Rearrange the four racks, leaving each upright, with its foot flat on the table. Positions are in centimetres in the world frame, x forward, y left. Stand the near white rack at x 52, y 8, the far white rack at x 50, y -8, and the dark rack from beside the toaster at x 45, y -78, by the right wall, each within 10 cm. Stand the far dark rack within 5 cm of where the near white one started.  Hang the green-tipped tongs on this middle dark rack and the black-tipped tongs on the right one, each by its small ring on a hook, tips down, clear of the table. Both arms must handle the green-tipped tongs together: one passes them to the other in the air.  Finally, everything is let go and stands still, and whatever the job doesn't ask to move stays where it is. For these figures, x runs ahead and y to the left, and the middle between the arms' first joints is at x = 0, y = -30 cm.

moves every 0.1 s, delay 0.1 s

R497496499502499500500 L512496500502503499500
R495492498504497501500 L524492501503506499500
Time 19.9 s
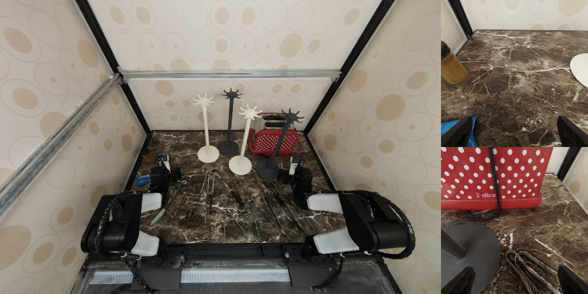C550 R593683364517547587599492486091 L430680367488544589599505511091

R492487498506496501500 L537488501505509498500
R490481498508495501500 L542482502508510497500
R488476500510494502500 L542477503509510496500
R490481500508495501500 L527479504509506497500
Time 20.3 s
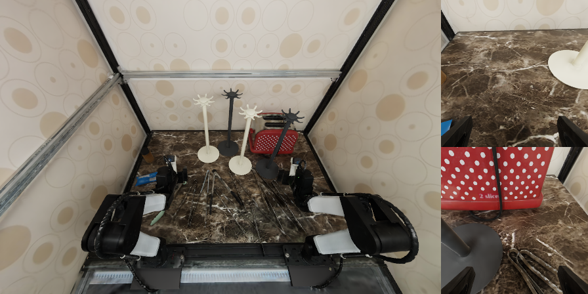C550 R591680362514543589599493488091 L443679366501543590600503498091

R490482500507495501500 L527477504509506497500
R489482499508495501500 L532476505510507496500
R488479498509494501500 L541474504510509496500
R490483499507495501500 L530476505509506496500
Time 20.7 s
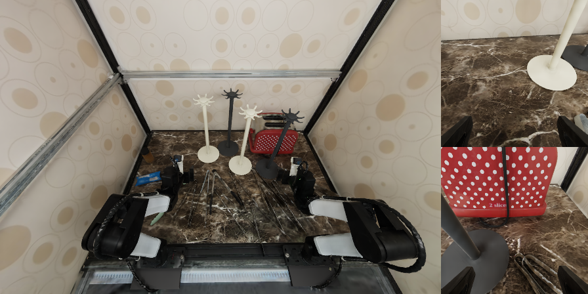C550 R589676362510538592600496491091 L454676366510538592599501488091

R490481500507495501500 L528475506510505496500
R489481499508495500500 L531473508511506496500
R487479498509494501500 L540470508512508495500
R490483498507495500500 L531474509510507496500
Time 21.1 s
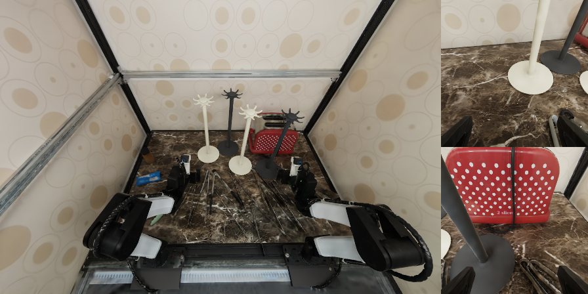C550 R586673362506533594600497495091 L464673365519533592598500479091

R491482499508495500500 L530475509509506495500
R490481499508494500500 L534475509509507495500
R488480497509493501500 L543474508510509495500
R490482498508495500500 L533477507509507496500
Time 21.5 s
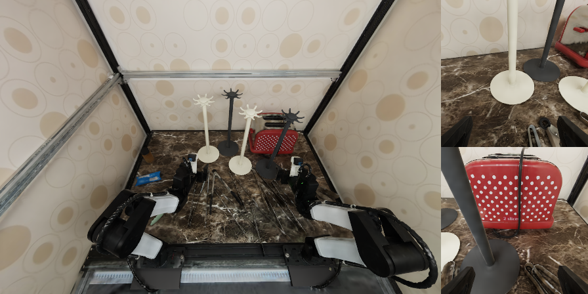C550 R584669361501528596600499499091 L475669366529528592596499471091

R489481498508495500500 L531476507509507495500
R488481498508494500500 L534475507509508495500
R488478497509494501500 L543473507510510495500
R491482498508495500500 L535477506509508496500
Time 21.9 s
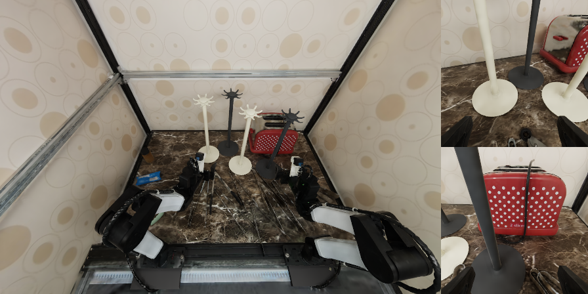C550 R581665361497522597600500503091 L485665367536522590593498463091

R490482498508495500500 L534477505509508495500
R489482497508494500500 L537476505509509495500
R487479496509494501500 L546474505510512495500
R490482497508495500500 L537476504509510496500
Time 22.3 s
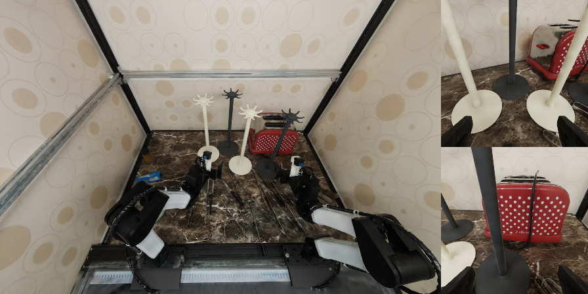C550 R579661360493517598600500507091 L496662368544516588589498455091

R490481497508495500500 L535477503509509496500
R491483497507495500500 L534478502508509497500
R490483496507495500500 L537478502508510497500
R490483497507495500500 L534479502508509497500
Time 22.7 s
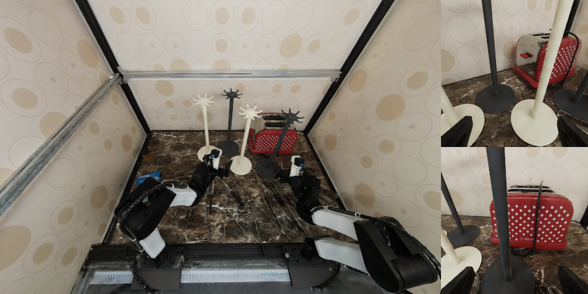C550 R577658360489511599599501511091 L506658368552511585585498448091

R492487497506496500500 L526482502507507497500
R493488497506496500500 L522485501506506498500
R494489497505497500500 L520486501506506498500
R494490497505497500500 L519485501506506498500
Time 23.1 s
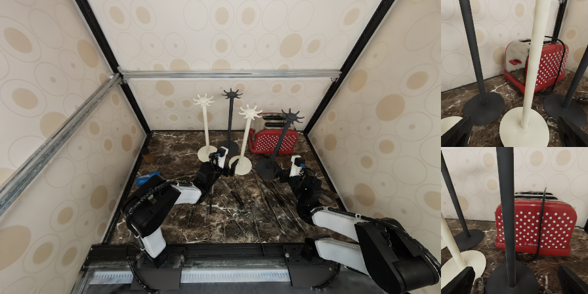C550 R575655359487507599599501513091 L511656368556508582583498444091

R494490498504497500500 L517486501506505498500
R495490498504497500500 L516486501505505498500
R495491498504497500500 L516487501505505498500
R495490498504498500500 L517487501505505498500
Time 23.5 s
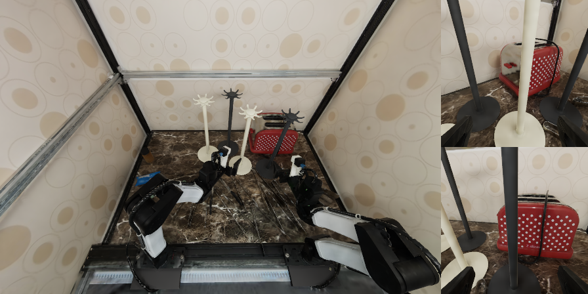C550 R574655359485506599599501515091 L514655369559506581581498441091

R496491498504498500500 L515489500505504498500
R497492498503498499500 L512490500505503498500
R498493498503499499500 L509489500504503498500
R498494498 L507489501504502499500
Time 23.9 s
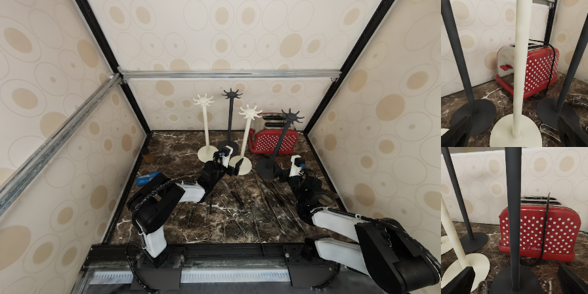C550 R574653359484504599599502516091 L517655369560505580580498440091

R498495499 L506488501504502499500
R499495499 L506488501504502499500
R499496499 L506491501503502499500
R499497499 L504494500
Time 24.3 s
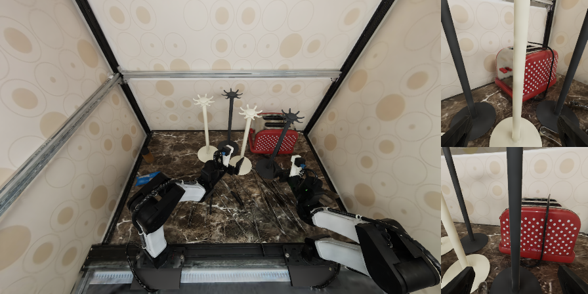C550 R574653359484503599599501516091 L518652369561503579579499439091

R499498499 L502498500
hold
hold
hold
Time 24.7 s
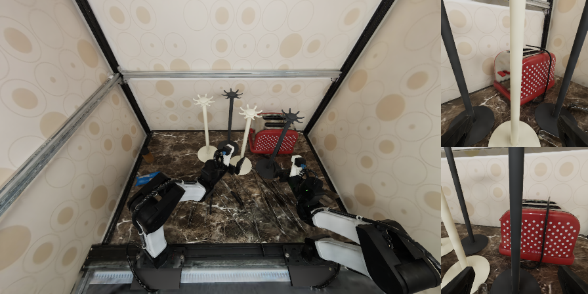C550 R573652359484502599599500516091 L518652369562502578578500438091

hold
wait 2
R498501509500500500469 L505500507500500500469
R497501518500500500469 L511500514500500500469
R494501530500500500484 L519501522500500500484
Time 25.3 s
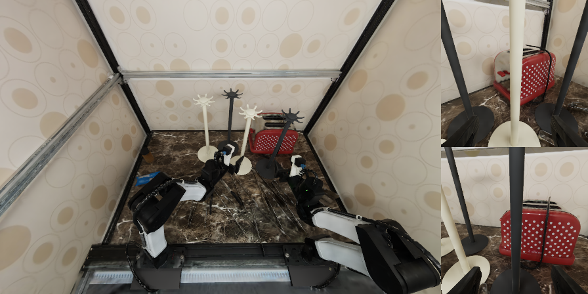C550 R573654360483504599599500517061 L520651371562501578578500438061

R493494536 L520503524
R494489535503500501500 L519506522
R495489530503500501500 L516509518497500502500
R496492524 L513509514497500502500
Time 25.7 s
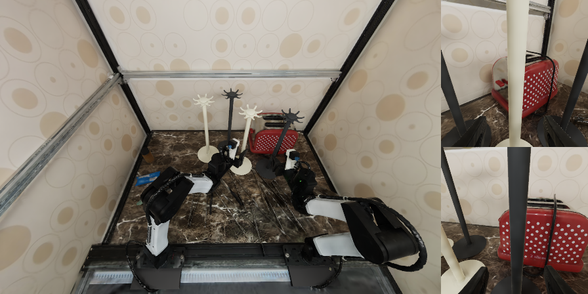C550 R571654369483505598599500517061 L526650378562498578578500438061

R497495521 L510509511497500502500
R498496518 L508509509497499502500
R498496516 L507509508497500502500
R499496512 L505509505497499502500
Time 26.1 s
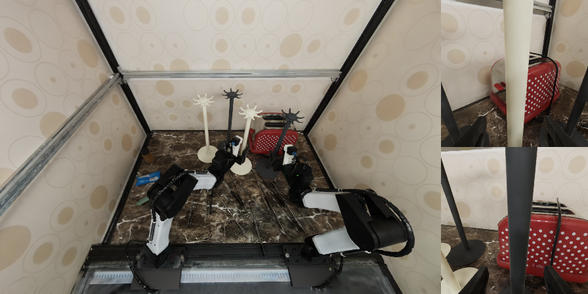C550 R570653374483504598599500517061 L530650382562498578578500438061

R499498511 L504509504497499502500
R499498512 L504508505497499502500
R499498514 L505508507497499502500
R499497514 L505508507497499502500
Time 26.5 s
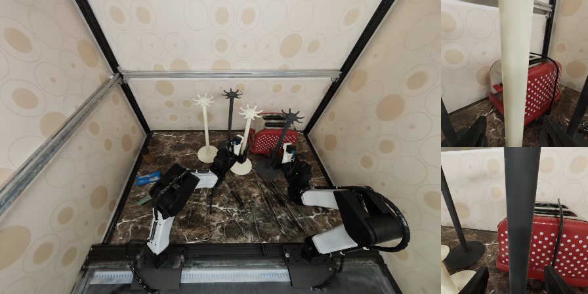C550 R570653376483503598599500517061 L531650384562498578578500438061

R499498511 L503509505497499502500
R500499508 L501509502497499502500
R500499506 L500509501497499502500
R500499506 L500508501497499502500
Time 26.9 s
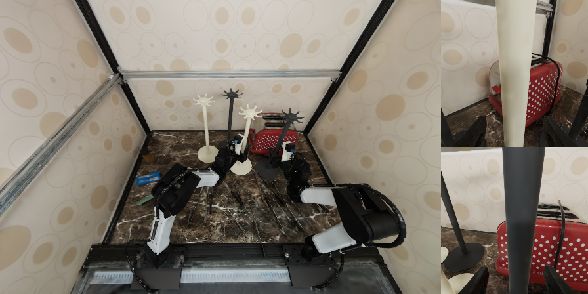C550 R570653378483503598599500517061 L532650385562498578578500438061

R500499506 L500508501497499502500
R500499506 L500508501497499502500
R500499505 L500506501498499502500
R501499503 L500504500
L500502500
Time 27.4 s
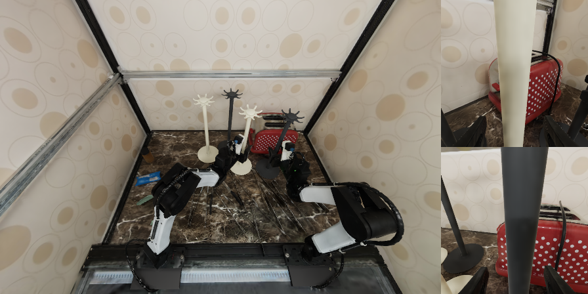C550 R569652379483503598599500517061 L532652385563501578578500437061

hold
hold
hold
hold
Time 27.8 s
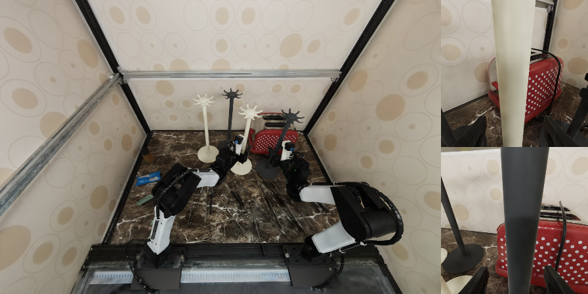C550 R569652379483503598599500517061 L532652385562502578578500438061

R500500500500500500460 L500499500500500500460
R500500500500500500460 L500499500500500500460
R500500500500500500460 L500499500500500500460
R500500500500500500478 L500499500500500500479
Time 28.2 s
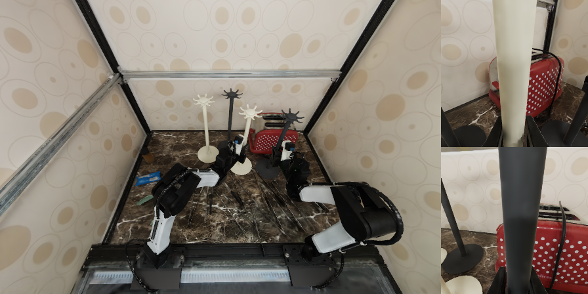C550 R570652379484503599599500516018 L532653385561502579579500439018

R499500500500500500483 L500499499500501500483
R499500500500500500483 L500499500500501500482
R499500500500500500483 L500499500500501500482
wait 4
R499492500 L501492499
R499485500 L501484499
R499472500 L501472498
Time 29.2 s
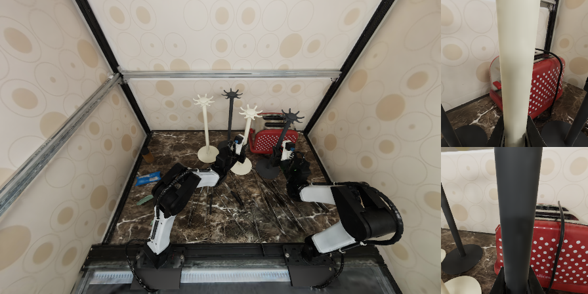C550 R570652380484504599599500516018 L532652385562502579579500438019

R500460498 L500459498
R501454497503500501490 L499453497
R502449498506500502490 L497447498503500497490
R502450500510500502490 L497449498505499495490
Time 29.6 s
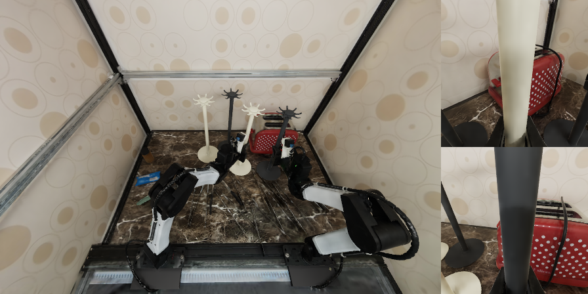C550 R569651379483514598599500517018 L533651385562511577578500437019

R502451500512500503490 L497450498507499493490
R502452500514500503490 L497450499509499492490
R502451500515500503490 L496450499510499491490
R502451500515500504490 L496450499510499491490
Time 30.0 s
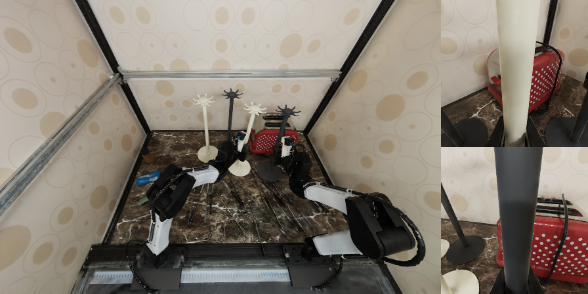C550 R569651379483516597599500517018 L533651385562513577578500437019

R502451500515500504490 L497451499510499491490
R502453500515500503490 L497451499510499491490
R501462501513500503490 L497453500510499491490
R501475501509500502490 L498460501509499492490
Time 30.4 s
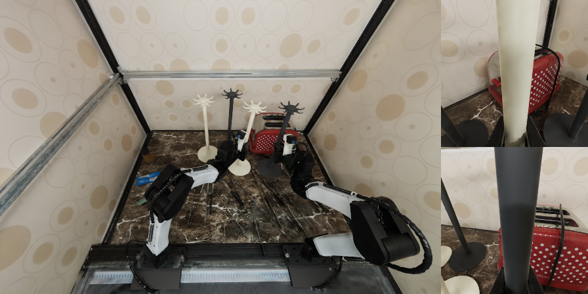C550 R569642379482508598598500518018 L532646384563511577578500437019

R501488501505501501490 L499471502507499493490
R501496500 L500483502505499495490
R501498500 L500492501503499497490
L500497501
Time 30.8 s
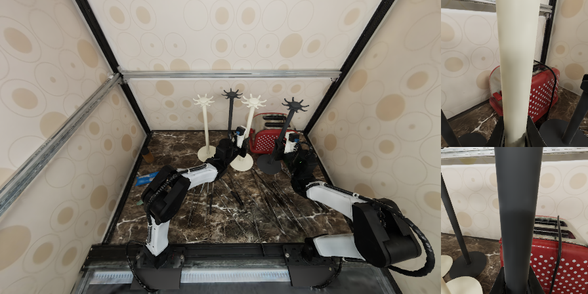C550 R569639379482504598598500518018 L532639384563503578578500437019

hold
hold
L500503501
L500503501
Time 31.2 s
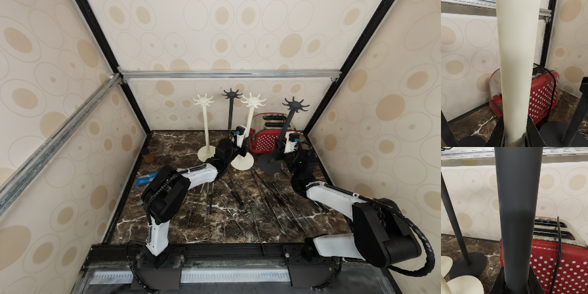C550 R569639379482503598598500518018 L532638385563502578578500437019

L500503501
L500503501
L500503500
L500503500
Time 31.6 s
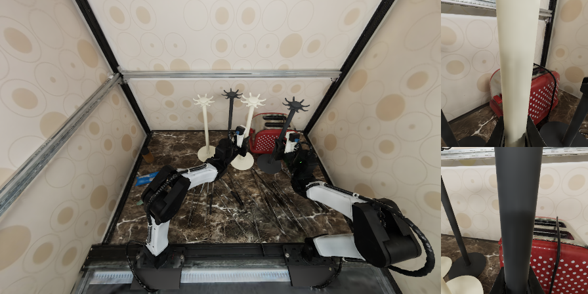C550 R569639379483503598599500517018 L532638385563502578578500437019

L500503500
R507501501 L488503497499498500490
R514501502500501500490 L476502493499497500490
R521502503500502500490 L464502487499495500490
R525502503500503500490 L454500484500494501490
R523502502 L451496484501493500490
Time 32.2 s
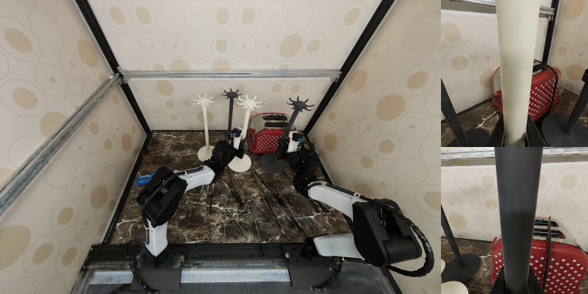C550 R576639380488503599599500512018 L525640382560504580580499440019

R513503501 L465494489502495499490
R512504501500499500490 L467496488501495500490
R513504501499499500490 L465500487501496500490
R518504502499500500490 L457505483499495501490
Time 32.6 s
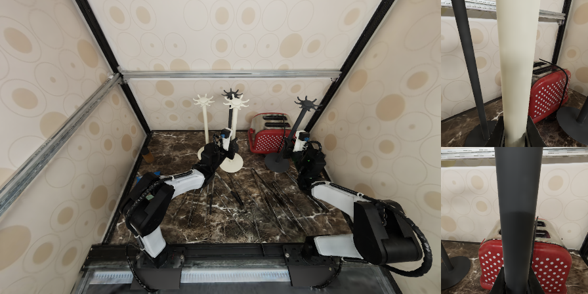C550 R582638381491502600600500509018 L513637379555501584584499445019

R515505502 L466506488499496501490
R515506503499500500490 L467505490499496501490
R514506504499499500490 L466505489499495501490
R519506505499500500490 L458508486499494501490
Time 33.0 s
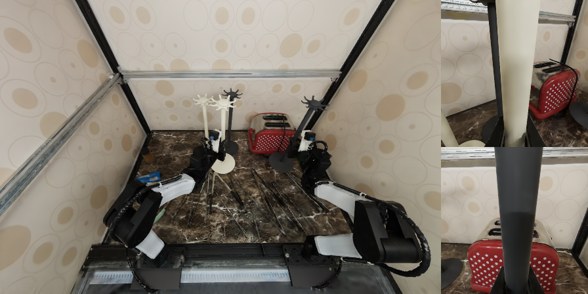C550 R589638381494502600600500506018 L501636376549500587587499451019

R514507505 L468508489499496502490
R514508506 L467508493499495501490
R514508507498499500490 L466509494498494502490
R519507507498500500490 L459512492498493502490
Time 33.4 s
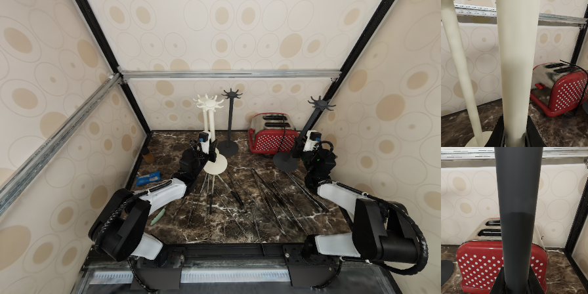C550 R594638381497502600600501503018 L491634375543499590590499457019

R515506507 L469512493497494502490
R515506507 L468514496497494502490
R515507507498499500490 L467516499496494502490
R520509507498500500490 L459519499496492502490
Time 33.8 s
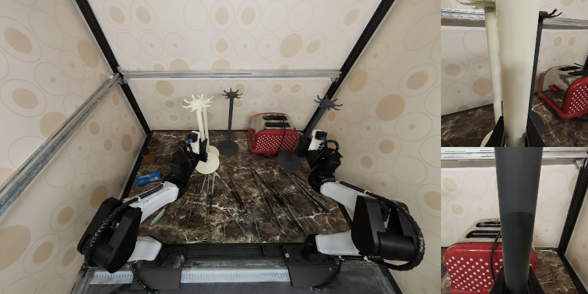C550 R601638382500501600600501500018 L479633375535498594594499465019

R514509506 L468518499496494502490
R514509507498500500490 L469517502496494502490
R515508507 L469515505496494502490
R521507508499500500490 L464516508496493502490
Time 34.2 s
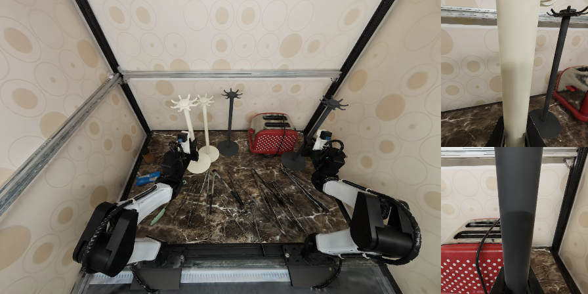C550 R607638383503502600600501497018 L466634377525498597597499475019

R517507506 L471516506496494502490
R516507506498500500490 L473516509496494502490
R515508507498499500490 L473517513496495501490
R520508508498500500490 L468517518496494501490
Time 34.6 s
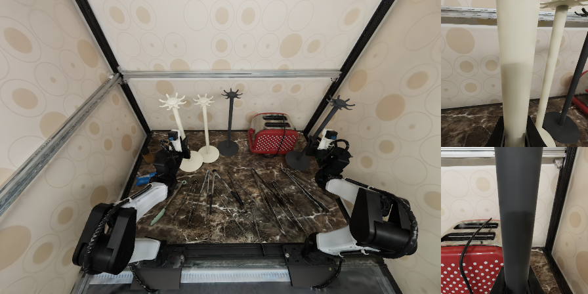C550 R614638384506501600600501494018 L455634379516498599599499484019

R517510507 L474516517496495501490
R516511506 L474513518497494501490
R516511506497499501490 L474510519498494501490
R520511507498500501490 L468510523498493501490
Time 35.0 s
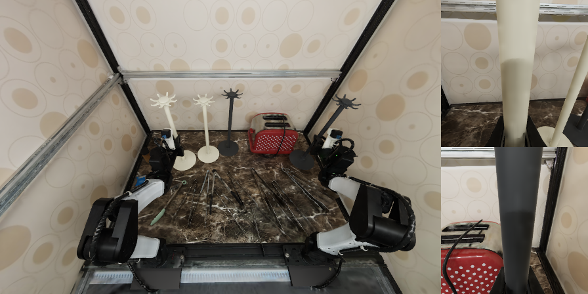C550 R620638385509501600600501491018 L445636385508500600600499492019

R516511506 L474511517498495501490
R511515506 L472511517498494501490
R507518506498498501490 L472512518498494501490
R509520506498498501490 L466512523498493500490
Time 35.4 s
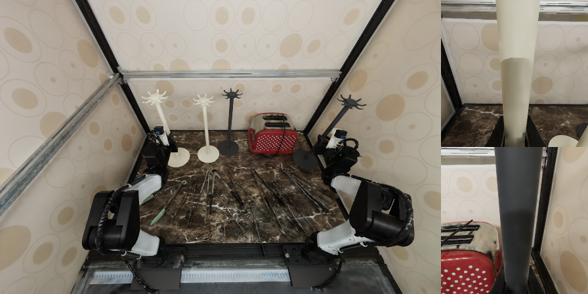C550 R625639385512501599599501488018 L435636389499500600600499501019

R507516505 L474512517498495500490
R505516504 L471514517498494500490
R501516503 L472515518498493500490
R500518503 L469517521498493500490
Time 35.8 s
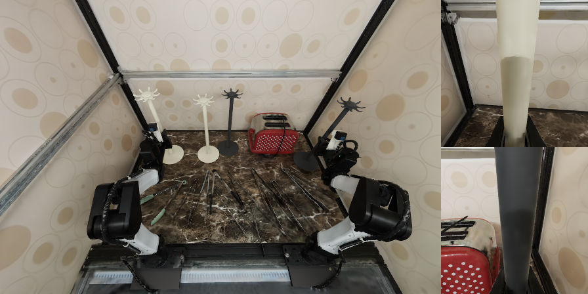C550 R628642386513502599599501487018 L425637395492500600600499508019

R499524503 L476525516498494500490
R499527501497498501490 L482530510497496500490
R499528500497498501490 L491529506497498500490
R498528499496498501490 L497529504
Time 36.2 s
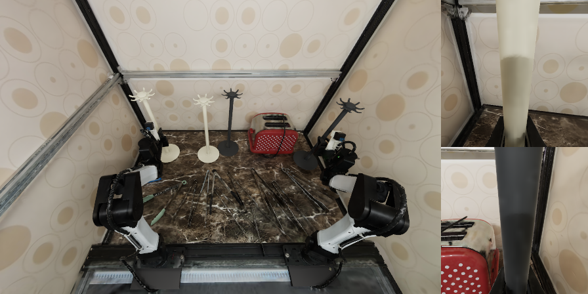C550 R628644387512499599599500488018 L418642400485501599599499515019

R498527499496498502490 L500526502
R498527498495498502490 L500525500
R498526498495498502490 L500527499
R497528498495498502490 L500529498497500500490
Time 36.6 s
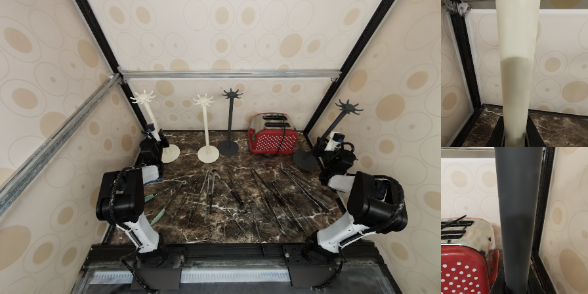C550 R628645387512498599599500488018 L418643401485498599599499515019

R498529498495498502490 L501533498496500500490
R498530498494498502490 L501534497495500500490
R497529497494498502490 L501534497494501500490
R497528497495498502490 L501532497494501500490
